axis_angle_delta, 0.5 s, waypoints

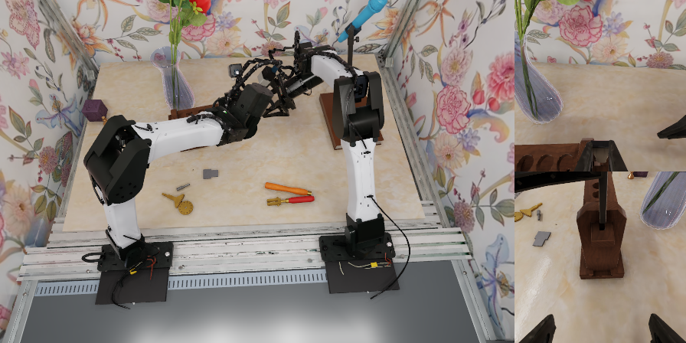R 432 -69 116, -13 85 -51, 99 15 -1, 77. L 409 20 193, 92 18 -34, 17 -98 -8, 15. Camera -191 -34 829, 47 -1 -88, -4 -100 -1

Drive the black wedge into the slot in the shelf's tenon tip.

right position: 0.0 0.0 0.0; rotation: -0.84 0.36 0.40 0.5; gripper: 7.8
left position: -0.2 0.2 -0.4; rotation: 0.45 0.70 -0.55 1.6; gripper: 0.0
